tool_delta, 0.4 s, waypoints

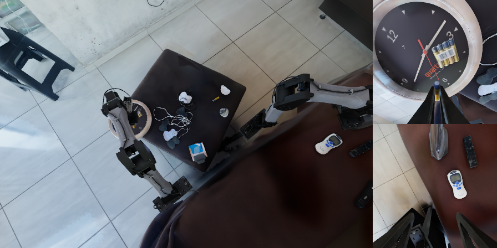R 706 741 227, 40 91 8, 19 0 -98, 81. L -293 888 239, 2 100 1, 99 -2 13, 10. Camera 963, 0 97 25, 100 0 0

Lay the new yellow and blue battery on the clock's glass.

R500500500500500500501 L497492523502497502495
